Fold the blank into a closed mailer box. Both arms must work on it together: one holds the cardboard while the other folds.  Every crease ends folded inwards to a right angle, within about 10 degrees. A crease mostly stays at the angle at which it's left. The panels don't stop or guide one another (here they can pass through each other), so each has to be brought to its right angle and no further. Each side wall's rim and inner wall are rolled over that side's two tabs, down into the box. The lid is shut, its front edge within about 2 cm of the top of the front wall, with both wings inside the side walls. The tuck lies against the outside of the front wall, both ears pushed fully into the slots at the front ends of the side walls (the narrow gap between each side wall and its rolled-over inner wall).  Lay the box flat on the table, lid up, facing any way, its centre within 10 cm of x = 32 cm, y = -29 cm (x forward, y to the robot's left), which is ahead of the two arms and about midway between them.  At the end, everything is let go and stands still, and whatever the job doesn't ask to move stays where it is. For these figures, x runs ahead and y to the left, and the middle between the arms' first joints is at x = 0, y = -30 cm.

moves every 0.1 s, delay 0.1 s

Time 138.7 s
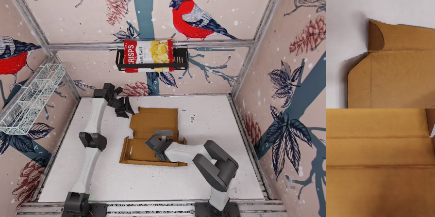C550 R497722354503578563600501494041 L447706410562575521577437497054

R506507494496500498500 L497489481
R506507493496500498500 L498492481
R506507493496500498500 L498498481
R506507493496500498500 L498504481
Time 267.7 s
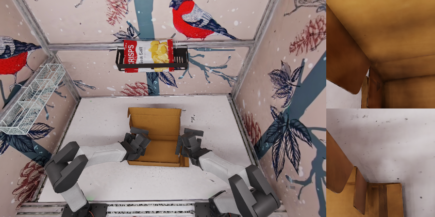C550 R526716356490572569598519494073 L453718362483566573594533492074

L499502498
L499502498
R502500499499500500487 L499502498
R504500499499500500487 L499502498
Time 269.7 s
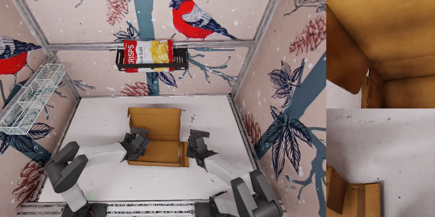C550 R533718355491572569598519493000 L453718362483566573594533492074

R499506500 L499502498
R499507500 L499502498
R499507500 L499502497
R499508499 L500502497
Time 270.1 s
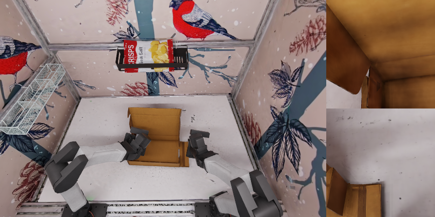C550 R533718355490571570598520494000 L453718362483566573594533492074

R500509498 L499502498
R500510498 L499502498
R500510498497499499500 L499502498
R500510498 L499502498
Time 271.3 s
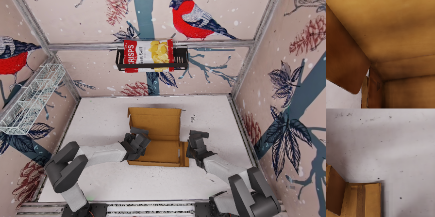C550 R533720355490572569598519494000 L453718362483566573594533492074

L499502498
L500502497
L499502498
R500502499 L499502498
R501502499 L499502498
R502502499 L499502498
R503502499 L499502498
R504502499 L499502498
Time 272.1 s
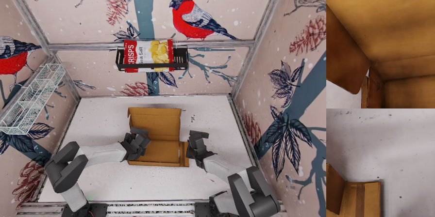C550 R533720355490572569598520494000 L453718362483566573594533492074

R505503499 L499502498
R506503498 L499502498
R507503498 L499502497
R508503498 L500502497
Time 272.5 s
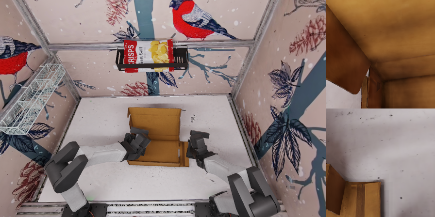C550 R533720356488572569598521495000 L453718362483566573594533492074

R509504497 L500502497
R510504497499501497500 L499502498
R510504497499502497500 L499502498
R511504496499502497500 L499502498
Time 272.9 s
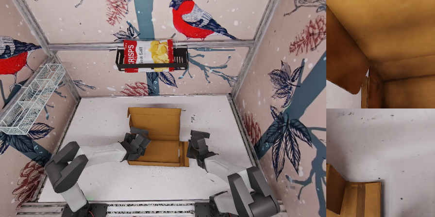C550 R533720356486571569597523496000 L453718362483566573594533492074

R511504496499502496500 L500502498
R511504496499502496500 L500502498
R511504496498502496500 L500502498
R511504496498502496500 L499502498
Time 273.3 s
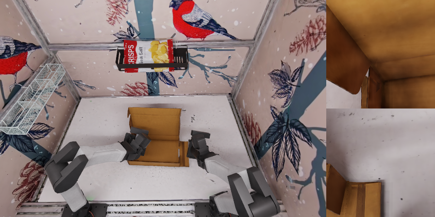C550 R533720356485571569597524496000 L453718362483566573594533492074

R511504496498502496500 L499502498
R510504496498502495500 L500502498
R510504496498502495500 L500502497
R505501497499502497500 L500502497
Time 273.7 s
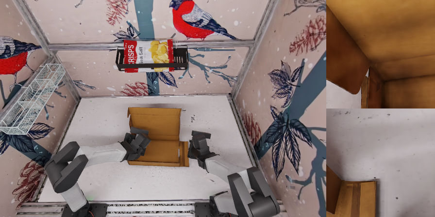C550 R534721356486571569597522496000 L453718362483566573594533492074

R502499499 L500502498
R500498500 L499502498
R498497500 L499502498
R498497501 L500502498
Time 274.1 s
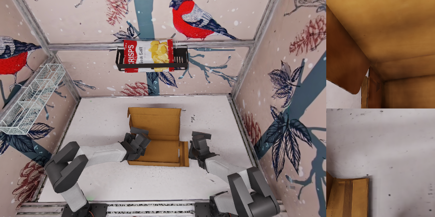C550 R536722354490573568598519494000 L453718362483566573594533492074

R498496502 L500502497
R498496502 L500502497
R498497502 L499502498
R498497502 L499502498
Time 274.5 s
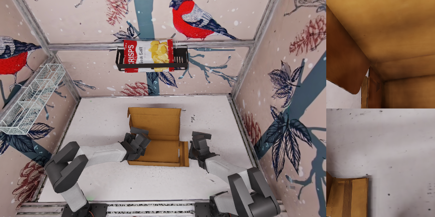C550 R536722354490573568598519494000 L453718362483566573594533492074

R498498502 L499502498
R499498502 L500502497
R499498502 L500502497
R498498502 L499502498
R498498501 L499502498
R499498501 L499502498
R499498502 L500502497
R499499501 L500502498
R499499501 L499502498
L499502498
R501500495497500499500 L500502498
R503500488493499498500 L500502497
R503497486492498498500 L500502497
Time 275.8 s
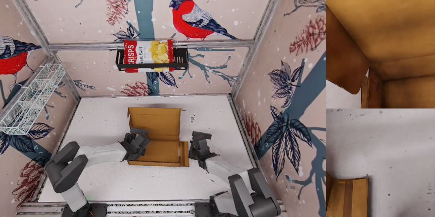C550 R536722354491573567598519493000 L453718362483566573594533492074

R501493487493498499500 L499502498
R498490487491496500500 L499502498
R495490486488494501500 L499502498
R494491486485493502500 L500502497
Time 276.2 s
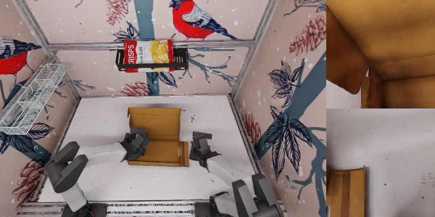C550 R537720351492577563598517493000 L453718362483566573594533492074

R494493485483493502500 L500502497
R495496484480493502500 L500502498
R495500482477492501500 L499502498
R495502484475492501500 L499502498
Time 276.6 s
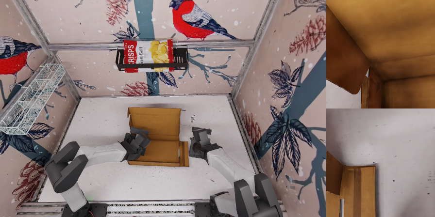C550 R535715350487583555598519494000 L453718362483566573594533492074

R495502485476491501500 L499502498
R495503489477492501500 L500502497
R495504492479492502500 L500502497
R496506496481493502500 L500502497
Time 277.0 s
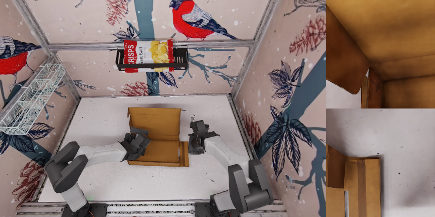C550 R534713349484592537598519494000 L453718362483566573594533492074

R497507500483493502500 L499502498
R497508503487494501500 L499502498
R497509505490494501500 L499502498
R497510506493495501500 L500502498
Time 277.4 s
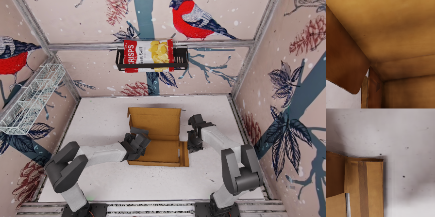C550 R532714351482596521598519494000 L453718362483566573594533492074

R498510506495496501500 L500502497
R499509506497497501500 L500502497
R499509506499497501500 L499502498
R499509507 L499502498
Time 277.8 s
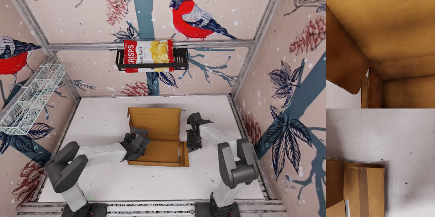C550 R532716353482597518598519494000 L453718362483566573594533492074

R499510506 L499502498
R499510506 L500502497
R499509505 L500502498
R499510504500497501500 L499502498
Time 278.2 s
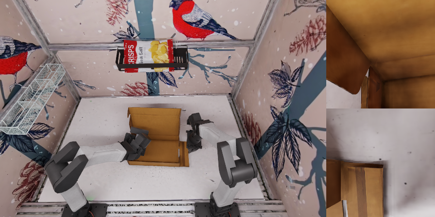C550 R532717353483597516598519493000 L453718362483566573594533492074

R499510504 L499502498
R499510504 L500502498
R499509504 L500502497
R499509504 L500502497
R499509504 L499502498
R499507504 L499502498
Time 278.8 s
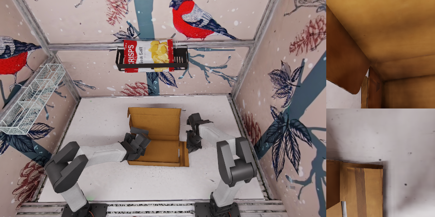C550 R532718353483597516598518494000 L453718362483566573594533492074

R499504503 L499502498
R499501502 L500502497
R500501500 L500502497
L500502498
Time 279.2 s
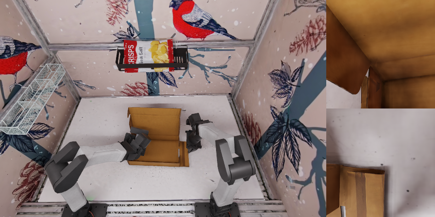C550 R532719354482597516598519496000 L453718362483566573594533492074

L499502498
R501501498 L499502498
R500501497 L499502498
R500501497 L500502497
R500501498 L500502497
R500501498 L500502497
R500501498 L499502498
R500501498 L499502498
R501501498 L499502498
R500501498 L499502498
R500501498 L499502498
L500502497
L500502497
L500502497
L499502498
L499502498
R501502499 L499502498
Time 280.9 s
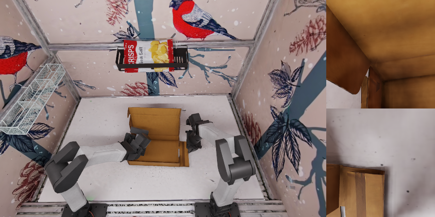C550 R532720354481597516598520496000 L453718362483566573594533492074

R501503499 L500502497
R500503500 L500502498
R500502501 L499502498
R500501503 L499502498
R500501503 L500502497
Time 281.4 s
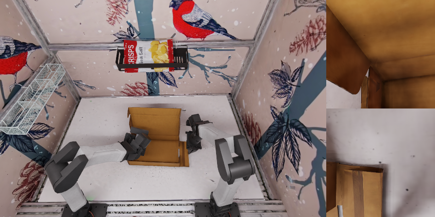C550 R532721353482597515598519496000 L453718362483566573594533492074

R499501503 L500502497
R499502503 L499502498
R499502504 L499502498
R499501505 L499502498
R499500505 L500502497
R499500505 L500502498
R499500505 L500502497
R499500505 L499502498
R499500505 L499502498
R499500505 L499502498
R499500505 L500502497
R500500505 L500502497
R500500505 L499502498
R499500505 L499502498
R500500505502500498500 L499502498
R502501504501500495500 L500502497
R504501504501501492500 L500502497
R505502504501501490500 L500502497
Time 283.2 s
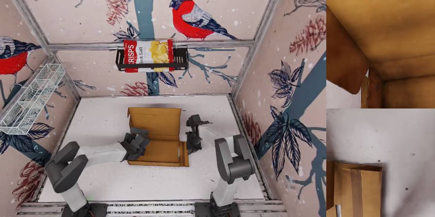C550 R532721352482597514598519496000 L453718362483566573594533492074

R506502504500501488500 L499502498
R508502504500501487500 L499502498
R509502504499502486500 L499502498
R511502503499502485500 L499502497
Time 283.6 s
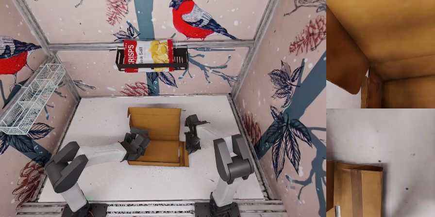C550 R532721353487598515599514497000 L453718362483566573594533492074

R512502503499502485500 L499502497
R513502504500502484500 L499502498
R514502504500503485500 L499502498
R516502504500503486500 L500502497
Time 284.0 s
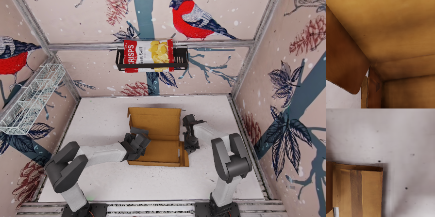C550 R532721353495599514600506497000 L453718362483566573594533492074

R517502505500503487500 L500502497
R517502505501503488500 L500502497
R518502505501503488500 L499502498
R519502505501503488500 L499502498
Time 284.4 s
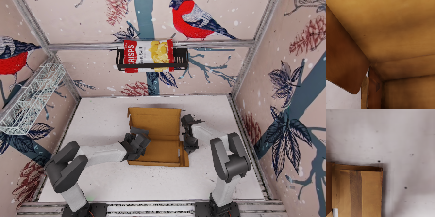C550 R532721353498599514600502497000 L453718362483566573594533492074

R519502505501503488500 L499502498
R519502505501503488500 L500502497
R519502505501503488500 L500502497
R519502505501503488500 L499502498
R519502505501503489500 L499502498
R519502505501502489500 L499502498
R519502505501502489500 L500502497
R519502505501502489500 L500502497
R521502505501503487500 L499502497
R523501505501503486500 L499502498
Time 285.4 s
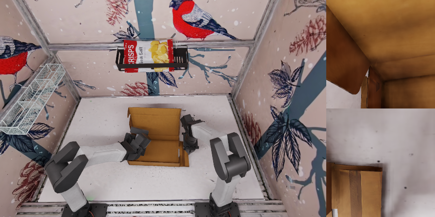C550 R532721353499599514600502497000 L453718362483566573594533492074

R524501505501503485500 L499502498
R526501505501503484500 L499502498
R528501505501503484500 L500502497
R529501505501503483500 L500502497
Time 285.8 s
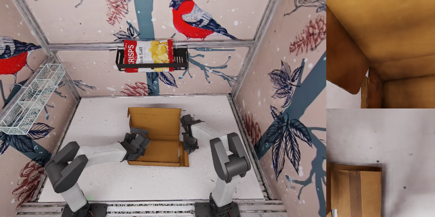C550 R532721353500599515600501497000 L453718362483566573594533492074

R531501505501503482500 L500502497
R533500505501503481500 L499502498
R535500505502503480500 L499502498
R535500505502503480500 L499502498
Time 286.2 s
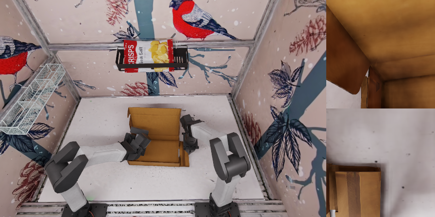C550 R533721353502599515600499496000 L453718362483566573594533492074

R536500505502503480500 L499502498
R529498501500503484500 L499502498
R520495496498501489500 L500502497
R515495494497500492500 L500502497
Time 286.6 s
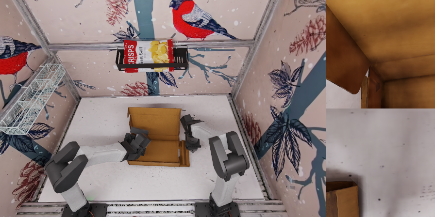C550 R539722356515597519599486493000 L453718362483566573594533492074

R512495493496500494500 L500502497
R510495492496500495500 L499502498
R510495492496500495500 L499502498
R509495492496500495500 L499502498
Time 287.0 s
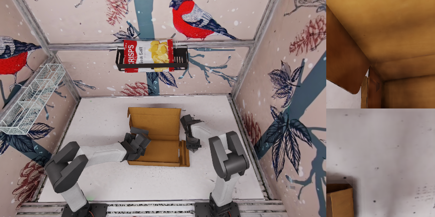C550 R540722356517596520598484492000 L453718362483566573594533492074

R508495492496500496500 L500502497
R507496492496500497500 L500502497
R505496492496500498500 L500502498
R503496495497499498500 L499502498
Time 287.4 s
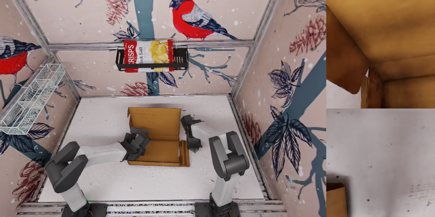C550 R542722355520596519598481492000 L453718362483566573594533492074

R500496498 L499502498
R499497500 L499502497
R498499501 L499502498
L500502497
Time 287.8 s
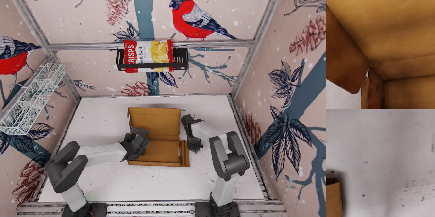C550 R543721354522596516598479493000 L453718362483566573594533492074

L500502497
R497496500500500502500 L500502497
R496491499500500503500 L499502498
R490485506507500508500 L499502498
R484480513513499514500 L499502498
R478473517521499520500 L499502498
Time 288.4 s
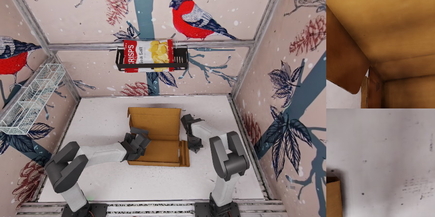C550 R543719354521596517598480493000 L453718362483566573594533492074

R475469521526499524500 L499502497
R475471519528500525540 L500502497
R474472520529500526540 L500502497
R474473518530500527540 L499502498
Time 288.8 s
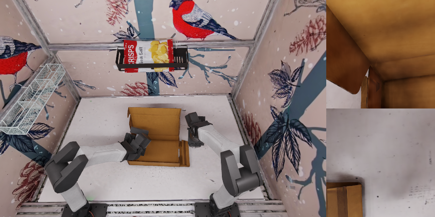C550 R539711358505592538600498491018 L453718362483566573594533492074

R474472518531500527539 L499502498
R475473516531501527522 L499502498
R475474515530501526511 L500502497
R478481511527501523500 L500502497
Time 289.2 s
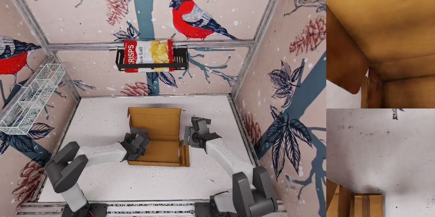C550 R535705360489579560598519493070 L453718362483566573594533492074

R481486509524502521500 L500502497
R486497504517502516500 L499502498
R489505499512502513500 L499502498
R489510497506501508500 L499502498
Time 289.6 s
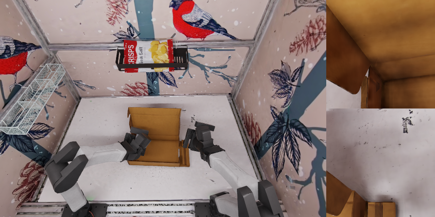C550 R532706360481566573594532495067 L453718362483566573594533492074

R490513495503500505500 L499502498
R489510499502500505500 L500502497
R489512500502500505500 L500502497
R491516498500500504500 L500502497
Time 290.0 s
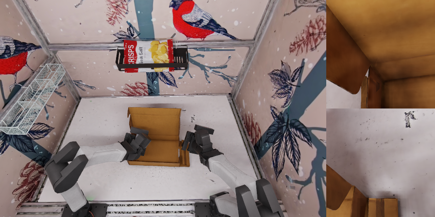C550 R531709359480564574594535496067 L453718362483566573594533492074

R492517495500500503500 L499502498
R493515495500500503500 L499502498
R494512495500501503500 L499502498
R495512495499501503500 L499502497
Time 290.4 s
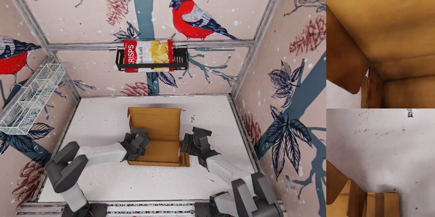C550 R529714358479566572594534496067 L453718362483566573594533492074

R495512493 L500502497
R496510494 L500502497
R497508494 L499502498
R497504497500501503500 L499502498
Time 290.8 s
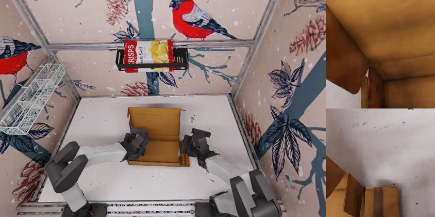C550 R529716357479567571594534496067 L453718362483566573594533492074

R497503498501501503500 L499502498
R497504498501501503500 L500502497
R497503498501501503500 L499502497
R497503497 L499502498
